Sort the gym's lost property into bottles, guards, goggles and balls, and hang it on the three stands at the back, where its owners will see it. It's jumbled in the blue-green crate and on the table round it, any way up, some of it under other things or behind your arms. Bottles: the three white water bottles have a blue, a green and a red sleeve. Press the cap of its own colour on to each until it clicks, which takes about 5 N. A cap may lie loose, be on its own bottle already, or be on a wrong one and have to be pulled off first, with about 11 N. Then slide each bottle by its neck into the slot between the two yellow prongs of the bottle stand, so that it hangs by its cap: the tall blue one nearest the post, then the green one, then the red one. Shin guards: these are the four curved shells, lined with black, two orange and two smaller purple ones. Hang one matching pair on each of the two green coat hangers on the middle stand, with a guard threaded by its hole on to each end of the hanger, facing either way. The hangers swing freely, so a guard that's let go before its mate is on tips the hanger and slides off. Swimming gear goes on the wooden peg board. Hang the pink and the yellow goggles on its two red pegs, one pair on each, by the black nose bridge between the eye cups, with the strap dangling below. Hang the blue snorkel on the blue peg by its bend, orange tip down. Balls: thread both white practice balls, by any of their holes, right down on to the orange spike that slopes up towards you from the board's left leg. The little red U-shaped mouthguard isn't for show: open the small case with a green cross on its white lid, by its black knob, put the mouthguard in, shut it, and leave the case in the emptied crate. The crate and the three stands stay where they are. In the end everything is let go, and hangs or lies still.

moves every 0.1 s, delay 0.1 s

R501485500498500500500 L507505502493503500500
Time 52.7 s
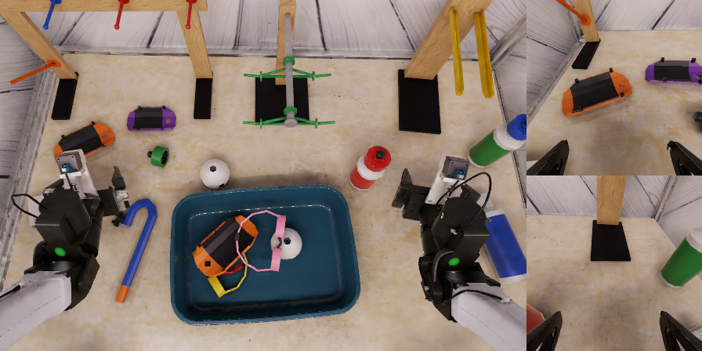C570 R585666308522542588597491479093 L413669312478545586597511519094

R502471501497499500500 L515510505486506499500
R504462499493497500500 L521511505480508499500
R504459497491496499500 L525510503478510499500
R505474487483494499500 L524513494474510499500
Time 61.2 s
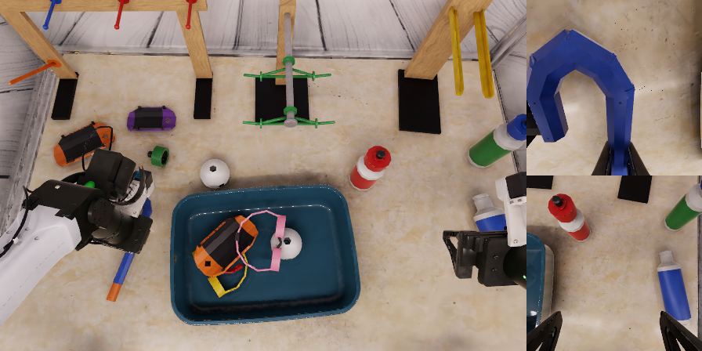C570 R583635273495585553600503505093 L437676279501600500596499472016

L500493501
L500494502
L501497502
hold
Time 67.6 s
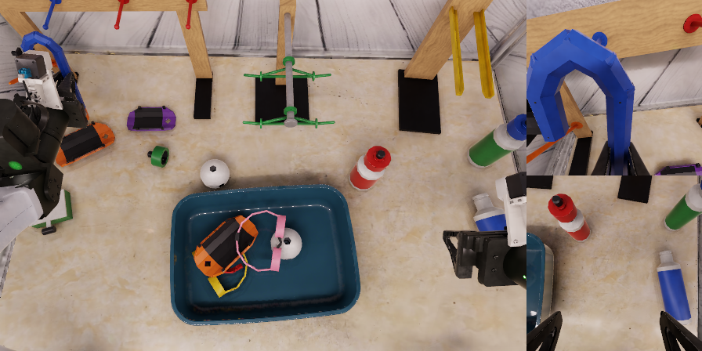C570 R583635273495585553600503505093 L408637351500518598599515497017

L501490513
L500500506498498501490
L499507500497498501490
L499507499497498501490
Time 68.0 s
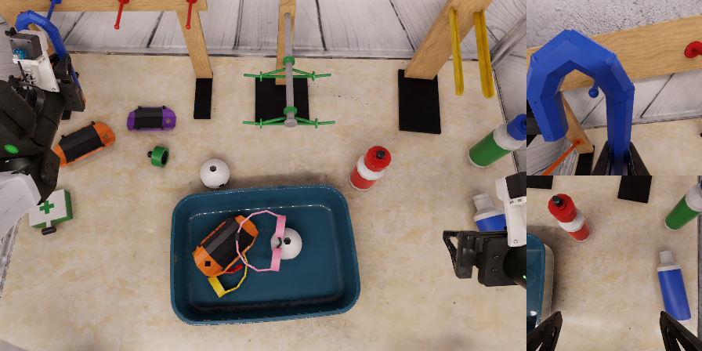C570 R583635273495585553600503505093 L409632355500515599599517497017

L500505500497498500490
L500504500
L500503512
L499501523
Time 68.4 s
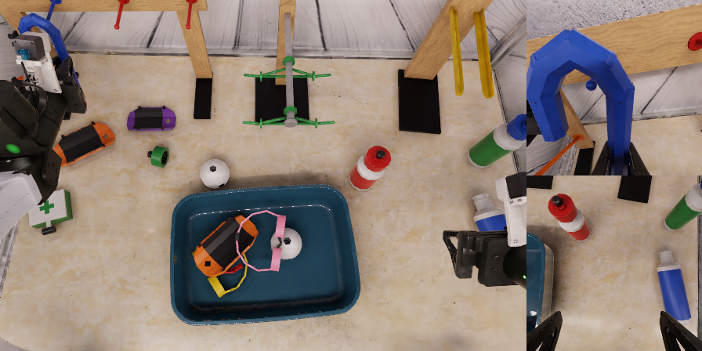C570 R583635273495585553600503505093 L409634356499518598599517498017

L498500522
L499502520
L499502516
L500499518
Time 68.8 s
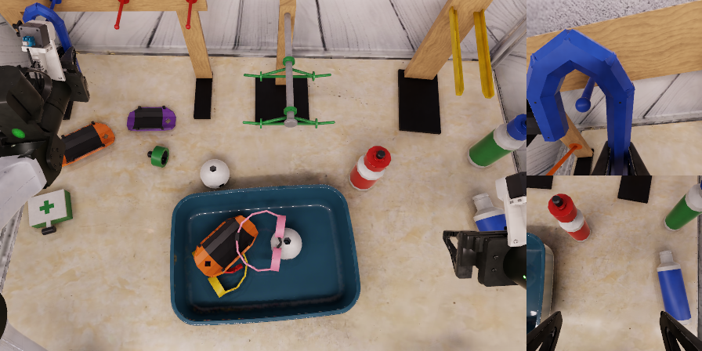C570 R583635273495585553600503505093 L408635363498518598599517499017

L500500514
L499503508
L498506503
L498508501
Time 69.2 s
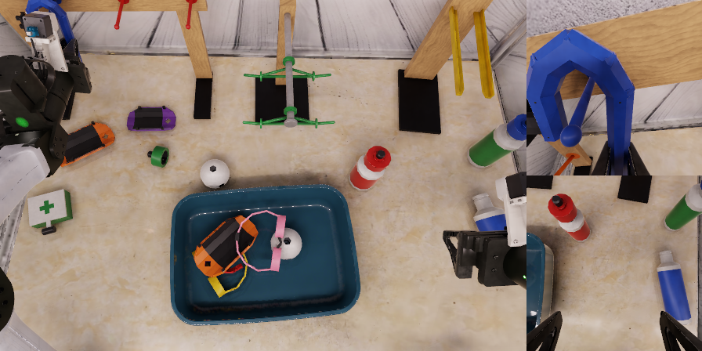C570 R583635273495585553600503505093 L408636367498518598598517498017

L498508501
L498508500
L498508500
L498505499
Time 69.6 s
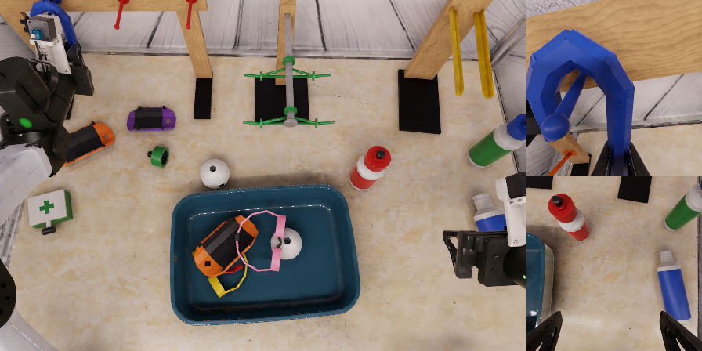C570 R583635273495585553600503505093 L408638367498520598599517498017

L499503499
L499503498
L499503498
L498504498
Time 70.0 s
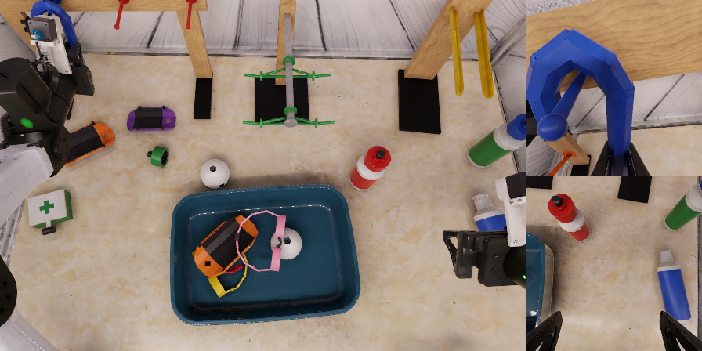C570 R583635273495585553600503505093 L408638367498519598599517498016

L498504498
L499503498
L500502499
hold
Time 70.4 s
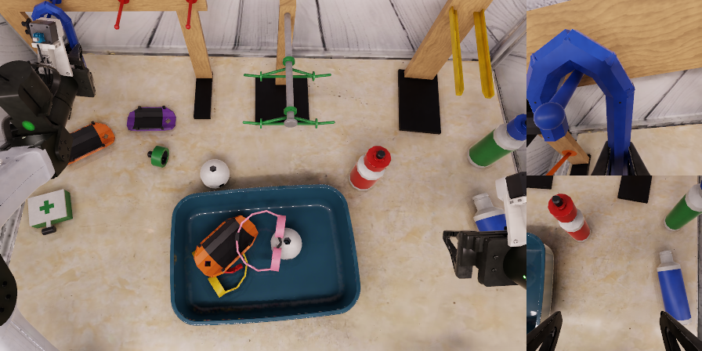C570 R583635273495585553600503505093 L408639367498518598598517498017

hold
hold
hold
hold
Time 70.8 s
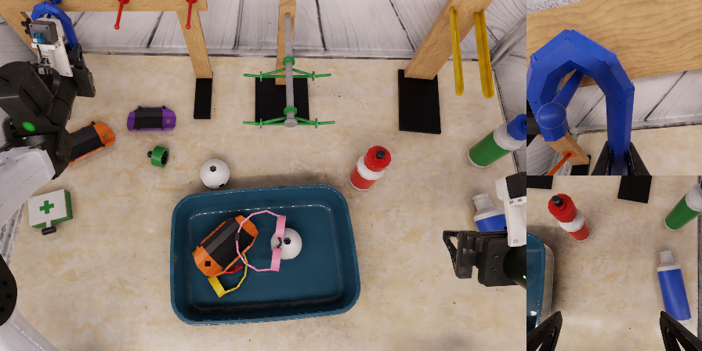C570 R583635273495585553600503505093 L408639367498518598598517499017

L500501500500500500514
L500501500500500500512
L500501500500500500509
L500502500
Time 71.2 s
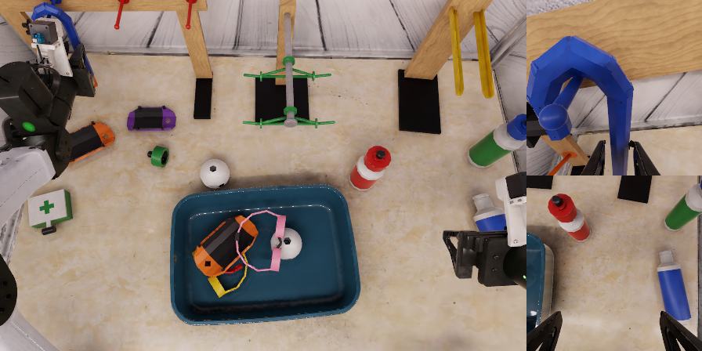C570 R583635273495585553600503505093 L408639367498517599598517499028

L500503500
L500503500
L500499491499500500513
L499494481499500500513
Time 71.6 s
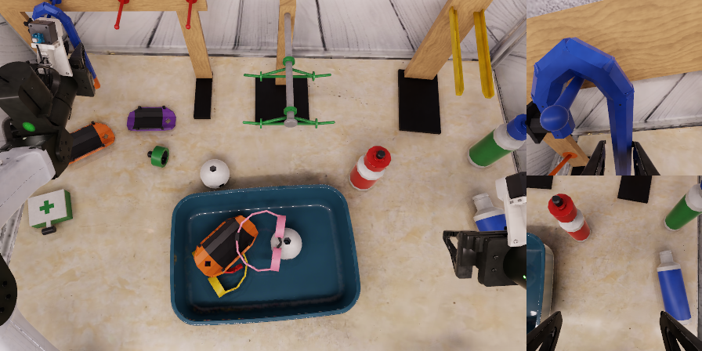C570 R583635273495585553600503505093 L408639367498517599598517499030

L500486471500500500507
L500465465503500501500
L511452465504503502500
L522454467502506503500
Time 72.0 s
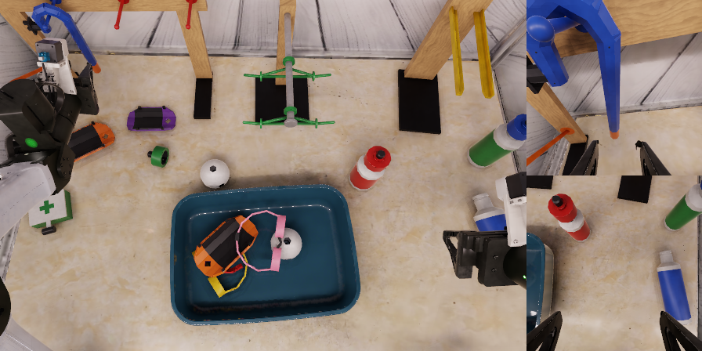C570 R583635273495585553600503505093 L409643359498523597599517498040

L529468472498508503500
L537487478492510505500
L545499482489512506500
L545504483488513506500
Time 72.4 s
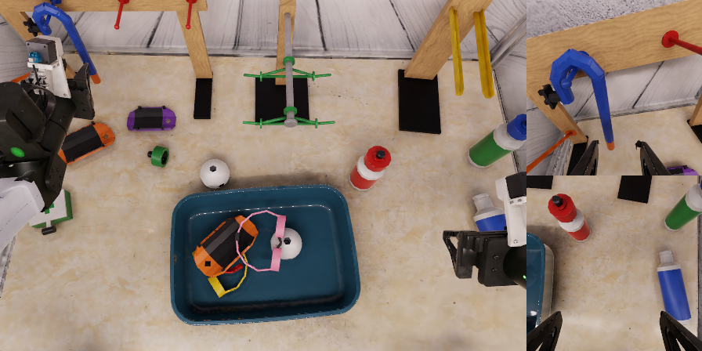C570 R583635273495585553600503505093 L416634351503523597598519492040

L544504482488513506500
L543502481488513507500
L540499481490513507500
L541496480490514507500
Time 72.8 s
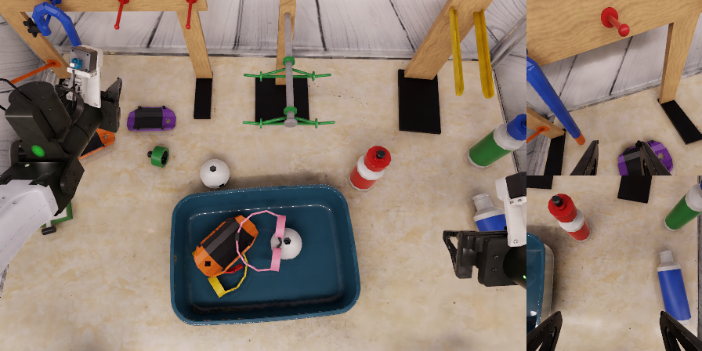C570 R583635273495585553600503505093 L430640347514537592595522477040

L541492480491514507500
L538488482493513506500
L539485479494514506500
L539486477493514507500
